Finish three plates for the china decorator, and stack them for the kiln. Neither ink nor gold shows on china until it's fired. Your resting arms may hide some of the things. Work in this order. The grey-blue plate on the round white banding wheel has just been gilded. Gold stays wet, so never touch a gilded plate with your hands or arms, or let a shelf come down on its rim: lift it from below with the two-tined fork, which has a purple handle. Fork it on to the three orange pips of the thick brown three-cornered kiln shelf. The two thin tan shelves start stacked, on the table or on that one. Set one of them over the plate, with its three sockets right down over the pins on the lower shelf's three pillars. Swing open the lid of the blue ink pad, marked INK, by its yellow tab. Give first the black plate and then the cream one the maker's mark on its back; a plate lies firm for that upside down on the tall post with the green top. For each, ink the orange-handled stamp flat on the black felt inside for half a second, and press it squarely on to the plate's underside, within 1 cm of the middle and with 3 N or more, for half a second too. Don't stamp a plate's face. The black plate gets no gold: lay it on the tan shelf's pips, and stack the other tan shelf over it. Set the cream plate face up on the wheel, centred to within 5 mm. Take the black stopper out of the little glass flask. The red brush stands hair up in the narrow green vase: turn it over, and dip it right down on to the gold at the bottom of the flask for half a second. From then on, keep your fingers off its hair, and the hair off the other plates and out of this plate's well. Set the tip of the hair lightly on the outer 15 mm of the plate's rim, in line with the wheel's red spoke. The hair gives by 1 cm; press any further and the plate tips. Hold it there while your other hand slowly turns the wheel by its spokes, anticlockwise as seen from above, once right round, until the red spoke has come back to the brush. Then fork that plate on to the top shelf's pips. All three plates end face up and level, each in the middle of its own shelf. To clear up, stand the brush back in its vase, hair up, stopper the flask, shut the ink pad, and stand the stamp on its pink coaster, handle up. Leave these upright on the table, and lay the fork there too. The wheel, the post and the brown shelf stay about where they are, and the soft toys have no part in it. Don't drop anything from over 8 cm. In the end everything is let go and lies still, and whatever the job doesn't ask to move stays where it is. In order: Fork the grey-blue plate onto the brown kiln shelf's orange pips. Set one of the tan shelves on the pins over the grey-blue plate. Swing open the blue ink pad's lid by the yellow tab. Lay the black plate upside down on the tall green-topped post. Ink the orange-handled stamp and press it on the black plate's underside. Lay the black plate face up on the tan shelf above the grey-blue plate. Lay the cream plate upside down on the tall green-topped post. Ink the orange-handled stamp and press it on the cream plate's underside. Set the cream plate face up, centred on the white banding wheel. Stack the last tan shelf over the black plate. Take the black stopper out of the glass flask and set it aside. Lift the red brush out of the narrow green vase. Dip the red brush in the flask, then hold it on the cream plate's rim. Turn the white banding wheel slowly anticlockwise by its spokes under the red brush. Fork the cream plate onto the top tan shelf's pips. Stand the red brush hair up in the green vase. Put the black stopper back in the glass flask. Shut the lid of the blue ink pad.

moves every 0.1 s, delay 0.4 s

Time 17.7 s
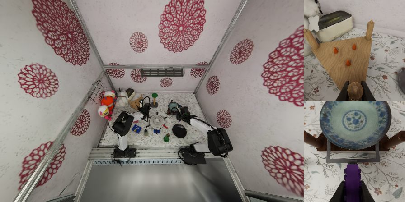C550 R570705371490580559599500516021 L467699402467542585593500536018

R501504496 L499483500504499499490
R501503497 L499483500504499498490
R501502497 L499484500504499499490
R501502497 L499485501504499499490
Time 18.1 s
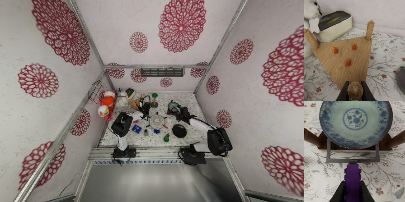C550 R569706371490581558599500517021 L467697402468544584594502535018

R501502498 L499489501503499499490
R501502498 L498494501
L499496501
L499497501
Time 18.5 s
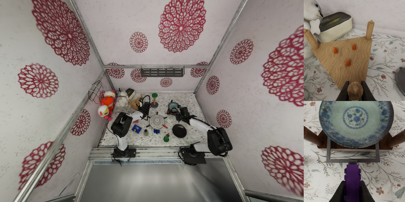C550 R569706370490581558599500517021 L467695402468543584594501535018

L499497501
L499497501
L499498501
hold
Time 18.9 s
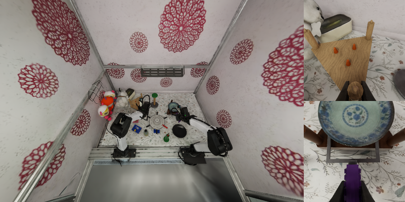C550 R570707370490582557599500517021 L467693402468542585594500535018

hold
hold
hold
R501500496 L501487494501502499490
R501500492 L501473488502505499490
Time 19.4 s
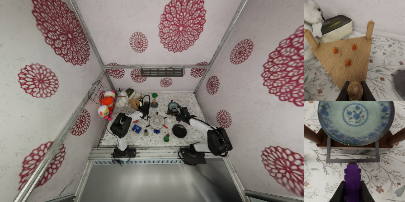C550 R570707370491582557599500517021 L467693402468542585593500536018

R502500488 L502461476501509500490
R502496487 L504460465499514501490
R503496480 L506468457494518504490
R504496475 L509476455491520506490
R505496470 L512481456489522507490
R505496468500500500490 L515484457488523508490
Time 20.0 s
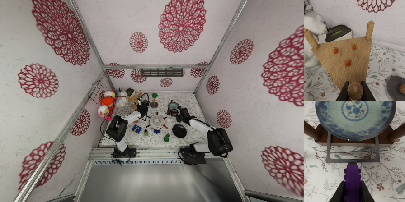C550 R570708367491582556599500517021 L466679399471536589594494533018

R505497468 L520485458488526508490
R505497468499501500490 L526482460489528508490
R506499467 L540478464491533507490
R507499466 L553477467493538506490
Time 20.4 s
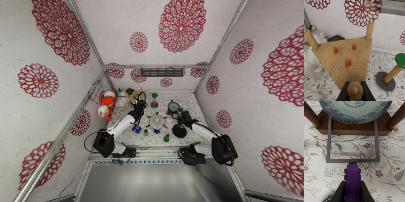C550 R572708359491582557599500517021 L467659386485533593598493518018

R508500466 L568487473494542505490
R508500466 L577496478495545505490
R507501469 L582505483497545505490
R507502472498501499490 L585509488498545504490
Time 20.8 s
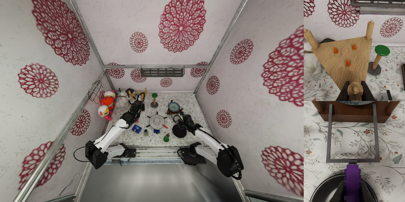C550 R573707349490582557598500517021 L474647375506535593600497494018

R506498478498502499490 L582520498499541502490
R506494482498503499490 L580524506501537500490
R506488481499504499490 L574530513502532498490
R507483479499504499490 L570532516503529497490
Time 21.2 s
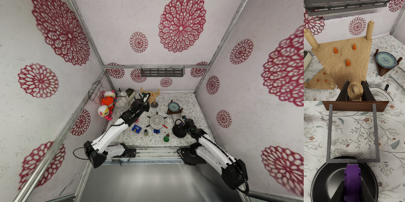C550 R574707340490581558598500518021 L494641369539537584591500458018

R512476475499504499490 L566531517503527496490
R518472472499504499490 L563529518504525495490
R524472468498503499490 L561529519504524495490
R527477465496500499490 L558532519504523495490
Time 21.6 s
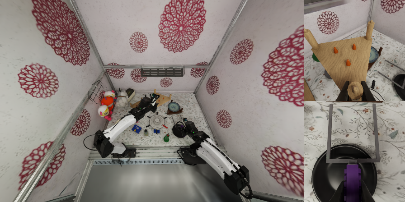C550 R576707333491582556599499517021 L514652372561542568574501433018

R524483473495498499490 L555535519504522496490
R515488482496493500490 L553538518503521496490
R506491489497489501490 L547538516502519496490
R502490495500487502490 L542538513502517496490
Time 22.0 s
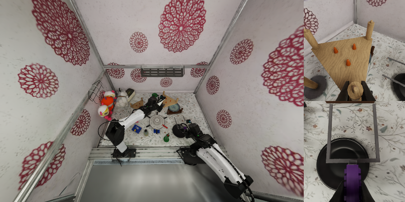C550 R580698326493582557599500513021 L531665380572542555560501420018

R501487497503487502490 L529534506501513497490
R501486498505487501490 L519531500501510497490
R505487499506490501490 L511525496500508497490
R509488500507493501490 L509522494500507497490
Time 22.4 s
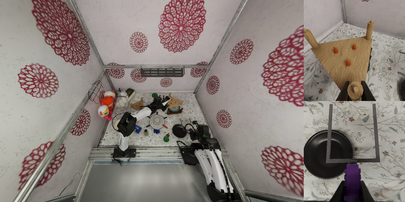C550 R590697320498585553600499505021 L545678387579541545549501413018

R524500523507498500490 L508522492499507498490
R536511546507500499490 L506525491497507500490
R527515557509499498490 L505527491496507501490
R521513557511503497490 L505527490496507501490
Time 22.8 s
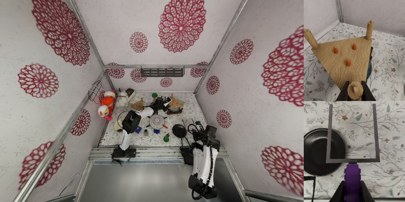C550 R596696319499585553600499502021 L549684390582540542545502411018

R512507547514504494490 L505526490496507501490
R508506539514505495490 L505526490496506501490
R506512525510504497490 L504523491496505501490
R504518514506502499490 L502516493497504501490
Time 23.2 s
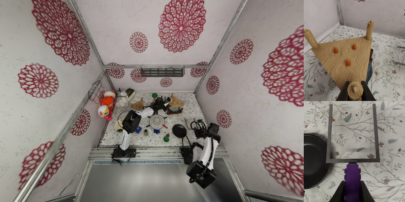C550 R604703327497586550600503501021 L549683390582538543545503411018

R504516509505501499490 L501504497
R503511508505500499490 L501496499
R502505508505500499490 L501495500
R502503507505500500490 L501496500
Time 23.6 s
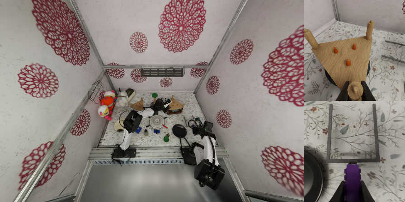C550 R605710336501583556600499500021 L550690389583540538541501409018

R501502505503500500490 L500496501
R500501503 L500497501
R498500502 L499497501
L500497501
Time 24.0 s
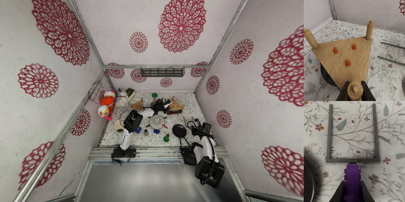C550 R605715336502582557600499499021 L551691388584540536539500408018

R499500501501500501526 L500497501
R499500501501500501526 L500497501
R499500501501500501518 L500497501
L499497501
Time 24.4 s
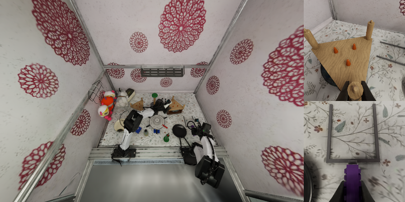C550 R605716337502581558600499499021 L551691388584540536539500408018

R498501499 L500497501
L500497501
L500497501
L500497501
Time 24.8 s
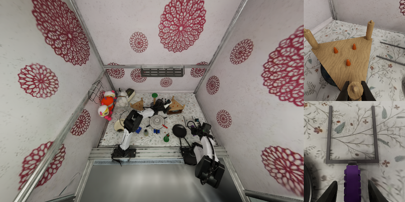C550 R606715337502581559600498498045 L551691388584540536539500408018

R496495491498499502500 L500497501
R494490481496498503500 L500497501
R497482480497499502500 L500497501
R501473485500499500500 L500497501
R500479491 L500497501
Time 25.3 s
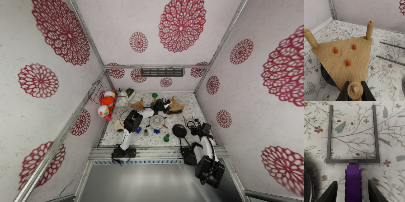C550 R605716337501581559600499498045 L551691388584540536539500408018

R497489493498497500500 L500497500
R495497495497497500500 L500497500
R497496497 L500498500
R500495499
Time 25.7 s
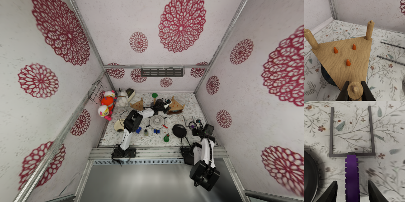C550 R606710333502580560600500496045 L550691388584540536540500408018

R500494500
R501494501
R501496501
hold
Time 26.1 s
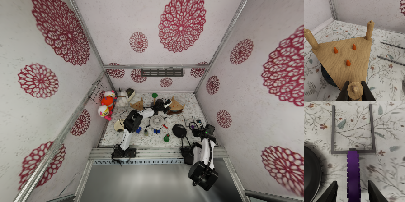C550 R605710331501582558600501497045 L551690388584540536540500408018

hold
hold
hold
hold
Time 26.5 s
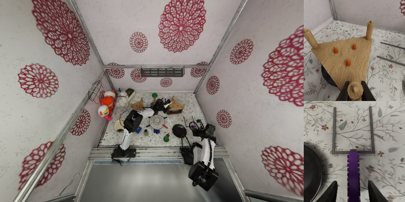C550 R605709332501581558600500498045 L551690388584540536540500408018

L499499501
L498500501
hold
hold
hold
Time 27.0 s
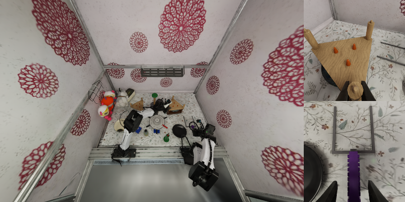C550 R605709331501582558600500498045 L551690388584540536540500408018

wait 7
L500504499
L500507499499500500490
L500509499
L500511499
L500514499498500501490
L500516499497500502490
L500517499497500502490
L500517499497500502490
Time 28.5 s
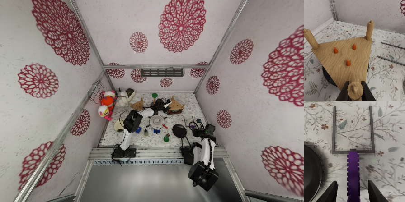C550 R605709331501582558600500498045 L550690388584540537540501408018

L500517499497500502490
L500516499497500502490
L500516499497500502490
L500516499497500502490
L500516499497500502490
L500516499497500502490
L500513499
L499508499
L499502499
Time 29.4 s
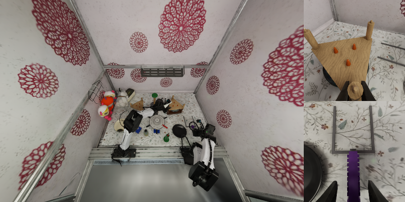C550 R605709331501582558600500498045 L550690389584540537540501408018

L500501499
L500502498
L500501498
hold
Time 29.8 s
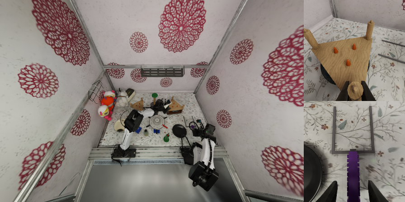C550 R605709331501582558600500498045 L550693389584541536540500408018

hold
hold
L500500499500500500522
L500500499500500500522
L500500499500500500516
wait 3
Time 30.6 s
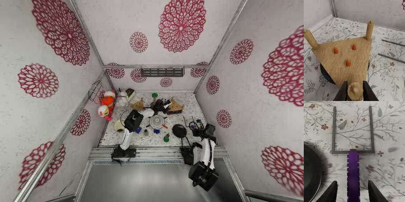C550 R605709331501582558600500498045 L550694388583542536540500408031

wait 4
L492496498
L485493495
L476477490502500498500
L470455489505501496500
L461449486505499496500
L455455482504498498500
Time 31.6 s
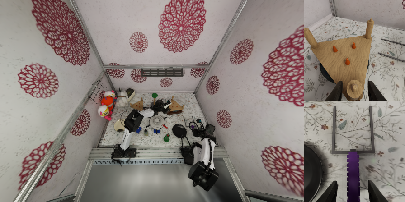C550 R605709331501582558600500498045 L549695387583543536540499408039

L445482472498494504493
L439506465493491509493
L435520460490488512495
L434523460489486513500
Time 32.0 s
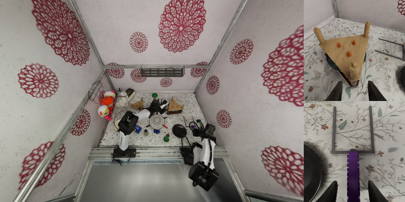C550 R605709331501582558600500498045 L539686383584540538541499409039

L433520461489484513500
L431518462490483512500
L430520461489483512500
L430523460489483512500
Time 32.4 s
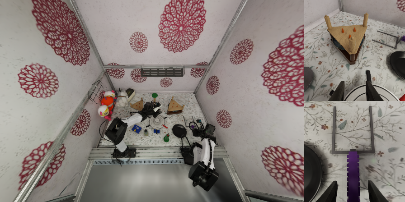C550 R605709331501582558600500498045 L520686370578547541548497413032

L431527458487484512500
L431531455486485512500
L431534453485484513500
L431536451485484514500
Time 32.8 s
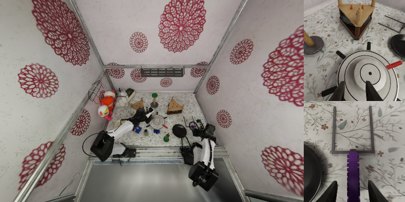C550 R605709331501582558600500498045 L499689357567557548561495421032

L432534452484484515500
L431533453483483516500
L441530459484485516500
L451529462485487515500
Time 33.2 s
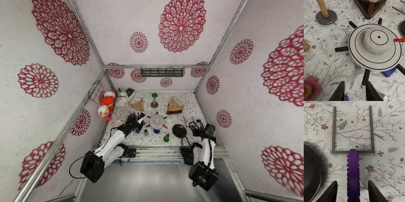C550 R605709331501582558600500498045 L479694345554565554574494433032

L470536473486492512500
L482540484488495509500
L490533490490498507500
L493517496495499505500
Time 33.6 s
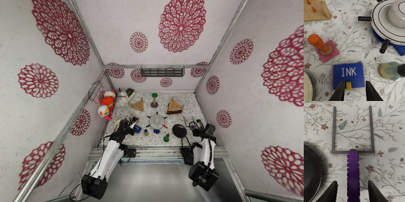C550 R605709331501582558600500498045 L459699335536573558586497449032

L496503501499499503500
L497500501
L497501500
L496501499
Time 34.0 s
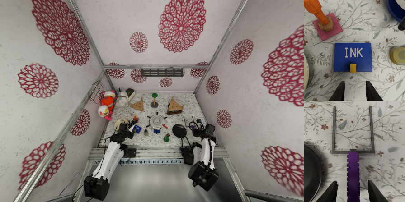C550 R605709331501582558600500498045 L454710329528582550589497455032

L497501499
L498501499
hold
hold
